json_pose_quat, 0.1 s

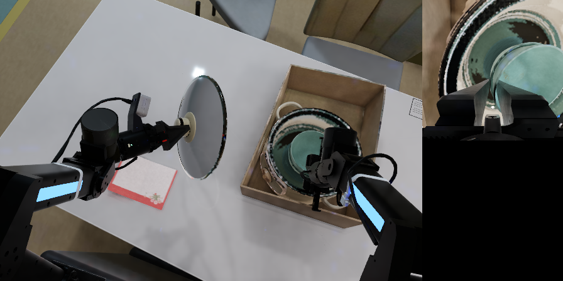R 415 -186 119, 21 4 -98, 97 12 21, 11. L 381 140 259, 67 -65 -36, 11 57 -82, 43. Camera 147 -7 919, 33 11 -94, 31 -95 0
{"right": {"position": [0.415, -0.186, 0.119], "rotation": [0.065, 0.657, 0.746, 0.085], "gripper": 0.011}, "left": {"position": [0.381, 0.140, 0.259], "rotation": [0.342, -0.121, 0.816, -0.449], "gripper": 0.043}}

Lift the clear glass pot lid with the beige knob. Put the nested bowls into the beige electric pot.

{"right": {"position": [0.412, -0.186, 0.122], "rotation": [0.062, 0.654, 0.748, 0.088], "gripper": 0.022}, "left": {"gripper": 0.000}}
